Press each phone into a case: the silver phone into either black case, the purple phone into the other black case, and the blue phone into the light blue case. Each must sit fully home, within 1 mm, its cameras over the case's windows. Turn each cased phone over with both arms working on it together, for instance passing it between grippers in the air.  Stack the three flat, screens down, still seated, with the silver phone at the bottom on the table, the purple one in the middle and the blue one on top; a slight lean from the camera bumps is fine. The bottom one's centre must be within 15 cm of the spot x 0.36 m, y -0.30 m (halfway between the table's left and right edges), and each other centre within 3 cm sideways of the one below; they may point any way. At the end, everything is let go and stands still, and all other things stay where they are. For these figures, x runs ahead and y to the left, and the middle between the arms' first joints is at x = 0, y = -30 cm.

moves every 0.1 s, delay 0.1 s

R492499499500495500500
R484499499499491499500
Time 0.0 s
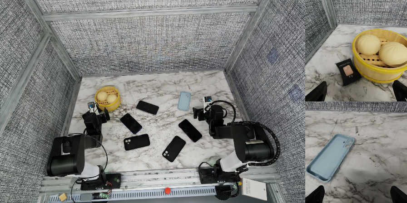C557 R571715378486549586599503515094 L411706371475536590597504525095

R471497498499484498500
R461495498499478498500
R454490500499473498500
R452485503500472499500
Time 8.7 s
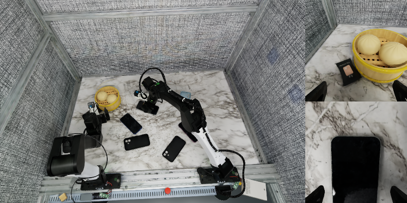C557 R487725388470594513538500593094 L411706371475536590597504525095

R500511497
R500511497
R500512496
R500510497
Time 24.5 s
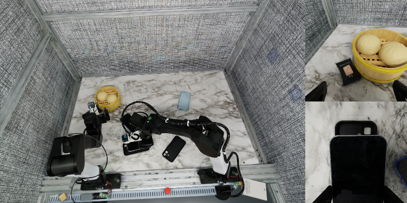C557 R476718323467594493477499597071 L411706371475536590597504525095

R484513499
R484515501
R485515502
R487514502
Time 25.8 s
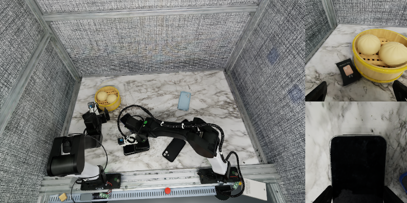C557 R471721321466594493478499597071 L411706371475536590597504525095

R496511502
R497505502
R497499502
R497496501
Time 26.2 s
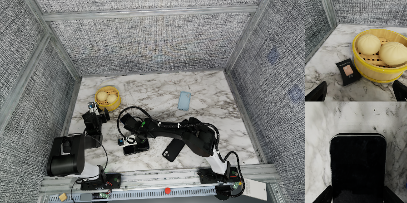C557 R471725321468594492478500597071 L411706371475536590597504525095

R498497501
hold
hold
hold
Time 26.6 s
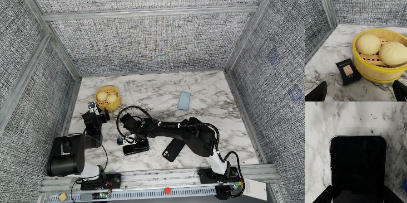C557 R470724322467594493478500597071 L411706371475536590597504525095

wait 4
R502500499500501499490
R504499498
R504501498500501498490
R504503498
R504504498
R504505499499500498490
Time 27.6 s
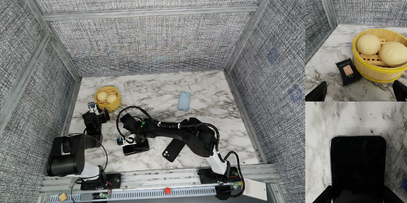C557 R470724321467594493478499598071 L411706371475536590597504525095

R504506499
R504507498
R504507498
R504507499
R504507498
R504507498
R504507498
R503506499
R503505499
R503503499
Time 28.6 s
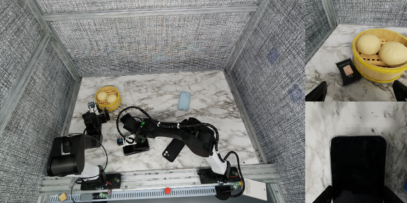C557 R470725321468595493478500598071 L411706371475536590597504525095

R502502499
R502501499
hold
hold
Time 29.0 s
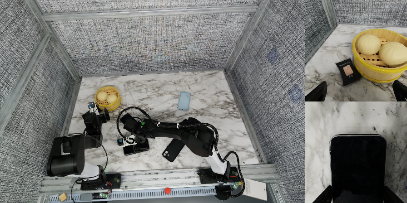C557 R471726321469595493478501598071 L411706371475536590597504525095

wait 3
R500498500500500500514
R500497500500500500513
R500491500500500500510
R500484500
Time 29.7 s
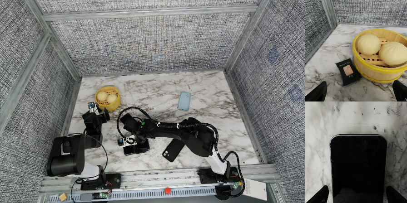C557 R471726321469595493478501598083 L411706371475536590597504525095

R500485500
R498484501
R497485502
R496485502
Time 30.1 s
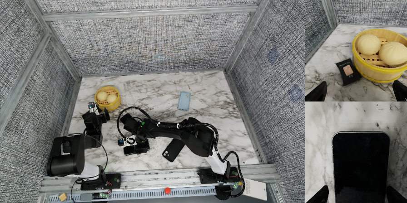C557 R472726321471595492478502598083 L411706371475536590597504525095

R496485502
R495485502
R496487502
R497489502
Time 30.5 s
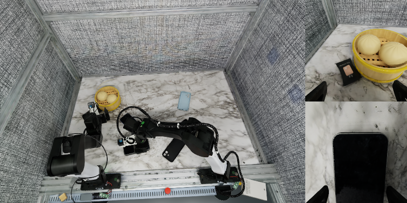C557 R471724321471595492478502598083 L411706371475536590597504525095

R499492501
R499494501
R499497500
hold
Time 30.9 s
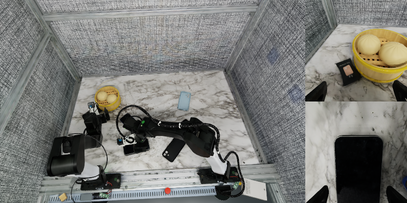C557 R471722321469595493478501598083 L411706371475536590597504525095

hold
hold
R501503501500500500460
R501506501500500501460
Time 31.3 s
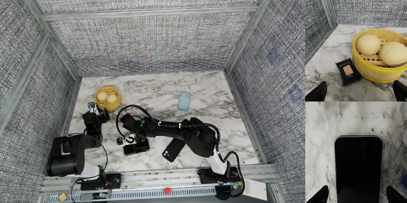C557 R471722321469595493478501598065 L411706371475536590597504525095

R501509501500500500460
R501512500500500500474
R502515499500500500484
R503518498
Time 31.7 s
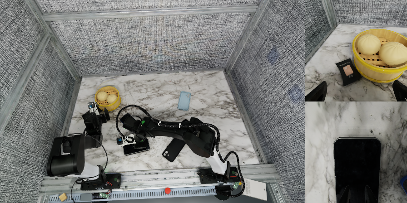C557 R470722321468594493478500598019 L411706371475536590597504525095

R504520498
R504520498
R503518499
R504517498
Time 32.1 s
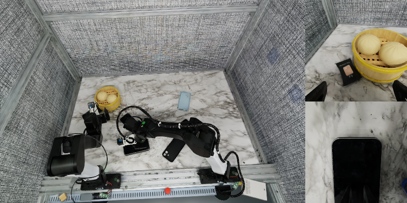C557 R470724321467594494478499598019 L411706371475536590597504525095

R504516498
R505516498
R505516498498500497500
R506517498498500497500
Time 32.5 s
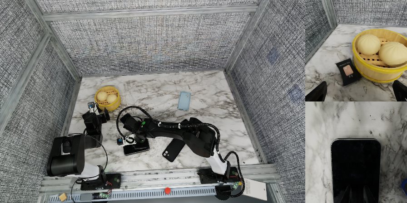C557 R470724322467594494478499598019 L411706371475536590597504525095

R505515497498500497500
R504514497
R502511498
R502510499
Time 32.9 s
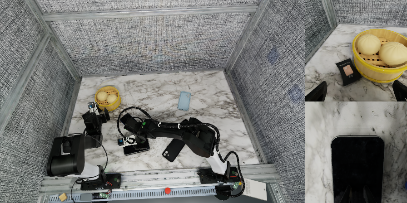C557 R471725321467594494478499598019 L411706371475536590597504525095

R502509499
R502509498
R502508498
R502504499
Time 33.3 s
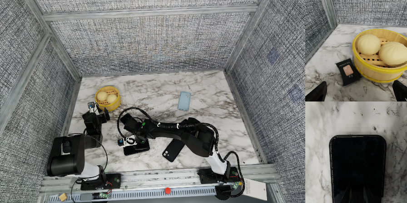C557 R471727321468594493478500598019 L411706371475536590597504525095

R502504499
R502504499
R502504499
R502504499
R502504499
R502504499
R502504499
R502504499
R502504499
R506493500500500499540
R509483501500500499540
R509484501500500499540
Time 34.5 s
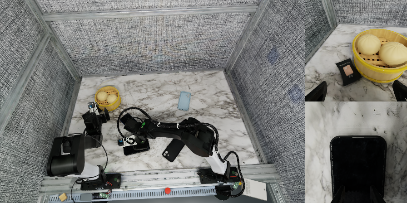C557 R471727321468594492478500598058 L411706371475536590597504525095

R509485500500500499537
R508485501501500499528
R507485505503501499510
R506486508504502499500
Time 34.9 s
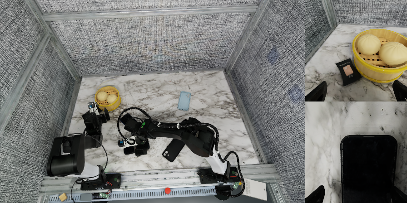C557 R471726319468594489476504597094 L411706371475536590597504525095

R506486508504502499500
R506486508504502499500
R504487507503502500500
R499487506502501502500
